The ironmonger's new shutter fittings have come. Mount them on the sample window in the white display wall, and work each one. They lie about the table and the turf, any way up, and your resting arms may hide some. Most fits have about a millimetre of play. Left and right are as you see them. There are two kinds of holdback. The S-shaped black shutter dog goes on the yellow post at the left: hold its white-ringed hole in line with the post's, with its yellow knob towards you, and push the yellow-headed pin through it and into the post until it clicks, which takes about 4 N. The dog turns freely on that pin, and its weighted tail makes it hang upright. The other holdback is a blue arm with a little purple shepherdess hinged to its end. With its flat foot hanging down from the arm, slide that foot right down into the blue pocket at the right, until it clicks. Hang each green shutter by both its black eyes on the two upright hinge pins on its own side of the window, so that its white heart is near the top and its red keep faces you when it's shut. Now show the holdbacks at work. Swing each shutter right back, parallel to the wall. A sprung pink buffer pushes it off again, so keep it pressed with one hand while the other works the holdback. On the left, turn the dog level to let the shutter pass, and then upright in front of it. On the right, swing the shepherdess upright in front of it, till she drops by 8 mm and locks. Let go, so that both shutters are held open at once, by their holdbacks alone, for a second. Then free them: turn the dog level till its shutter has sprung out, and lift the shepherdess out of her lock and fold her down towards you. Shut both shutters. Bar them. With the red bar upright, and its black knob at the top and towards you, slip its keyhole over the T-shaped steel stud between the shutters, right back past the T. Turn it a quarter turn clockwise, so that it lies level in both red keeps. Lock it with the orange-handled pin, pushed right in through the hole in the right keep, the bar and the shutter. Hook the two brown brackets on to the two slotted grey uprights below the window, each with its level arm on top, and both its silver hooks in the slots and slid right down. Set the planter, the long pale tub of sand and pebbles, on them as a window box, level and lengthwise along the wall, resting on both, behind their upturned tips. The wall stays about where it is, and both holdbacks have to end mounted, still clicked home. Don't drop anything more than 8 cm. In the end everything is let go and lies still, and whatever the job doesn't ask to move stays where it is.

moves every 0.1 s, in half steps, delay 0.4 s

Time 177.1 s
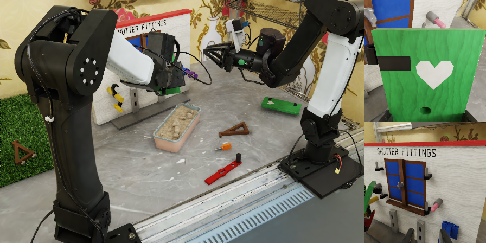C534 R519580470408490538538501592025 L491592451509540591598482498062

L541392552554530504490
L536398546552528503490
L533404549549526503490
L527412540544522502490
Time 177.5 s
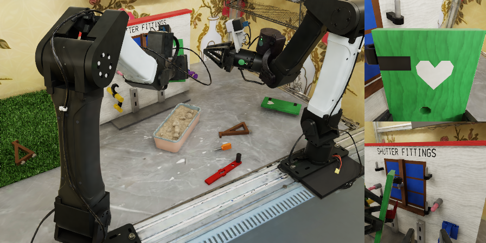C534 R519580470408490538538501592025 L496588462520527594598489483062

L519424529538518499490
L512428522534514498490
L507434519531512498490
L504440518528510498490
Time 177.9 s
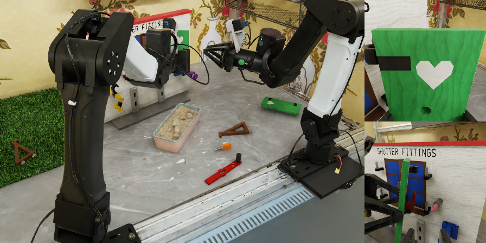C534 R519580470408490538538501592025 L499584469529517594596495472062

L505440517528510498490
L505440517527508496490
L507440516527508496490
L505438514526506495490
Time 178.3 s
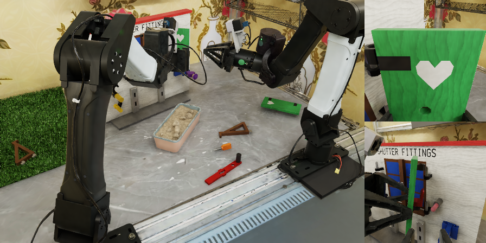C534 R519580470408490538538501592025 L499583472532513594595497468062

L503438511526506495490
L500438508526504495490
L500438508526504495490
L500438508526502495490
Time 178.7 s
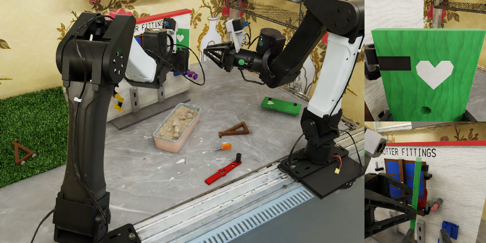C534 R519580470408490538538501592025 L499584474534512593594498466062

L500438508526502495490
L500438508526502495490
L498438507526502495490
L498438507524502496490
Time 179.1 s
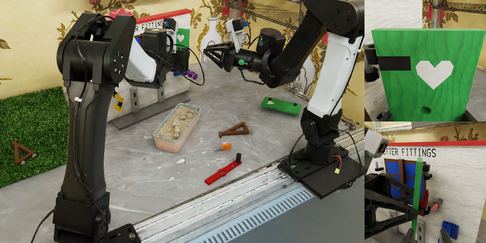C534 R519580470408490538538501592025 L499584474535512593594498465062

L498438507524502496490
L498438507524502496490
L498438507524502496490
L498438507524502496490
L500500500500500500490
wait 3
L503492500
L503492500
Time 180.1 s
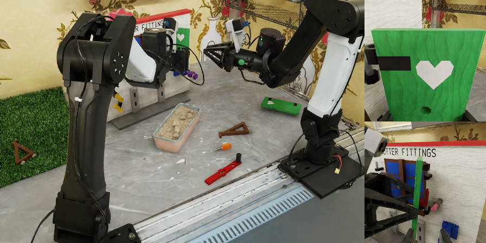C534 R519580470408490538538501592025 L499584474535512593594498465062

L500494500
L500498500501500499490
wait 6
L507494493
L516488488500502500490
L513474488509502497490
L510462490516504496490
L503450494520504495490
L503438497524506494490
L503438500520504495490
L501438501516504496490
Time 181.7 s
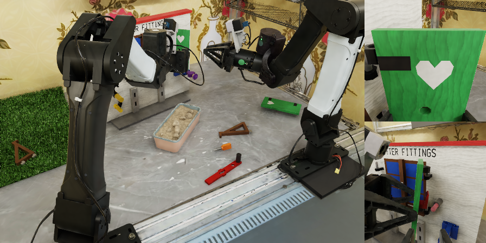C534 R519580470408490538538501592025 L499584474535513593594498465062

L504448499511504497490
L507452499511506497490
L509458495509506497490
L509460495509506497490
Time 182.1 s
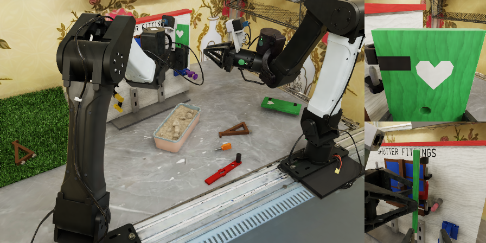C534 R519580470408490538538501592025 L499580475535506594594499465062

L509460495509506497490
L509460495509506497490
L509460495509504497490
L509460495509504497490
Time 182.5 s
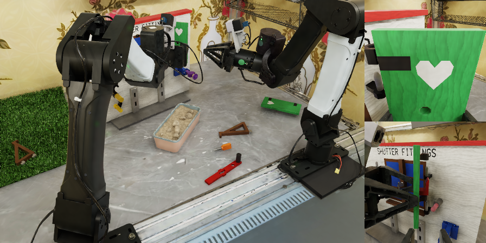C534 R519580470408490538538501592025 L498579475535505594594499465062

L509460495509504497490
L509460495509504497490
L509460495509504497490
L509460495509504497490
L509462495509504497490
L509464495507504499490
L506468494507504499490
L506470494507502499490
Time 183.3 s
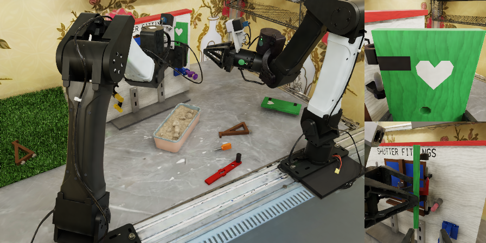C534 R519580470408490538538501592025 L498579475535505593594499465062

L504474493506502500490
L503472494506502500490
L503472494506502500490
L503474494
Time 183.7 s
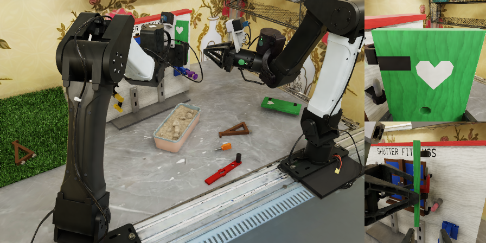C534 R519580470408490538538501592025 L499578475536504593593499464062

L503474494
L503474494
L503474494
L503474494
L503478494
L503486497
L504498499
L503504500
L503506500
